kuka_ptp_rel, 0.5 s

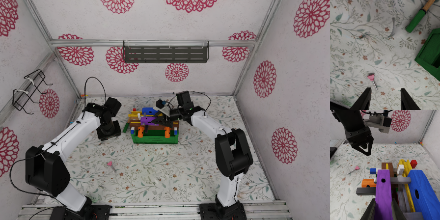R joints 22 108 82 -17 -58 -39, 378 2 215, 5 93 -36, 100 -4 3, 22. L joints -19 96 83 -70 -9 -41, 319 218 158, 18 12 -98, 37 -93 -4, 45. Camera -117 -51 881, 64 0 -77, -1 -100 -1

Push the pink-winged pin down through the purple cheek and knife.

R: GRIP(0.0)
L: PTP_REL {A1 11.26, A2 2.93, A3 -3.38, A4 -2.00, A5 9.69, A6 0.62}
L: GRIP(46.2)
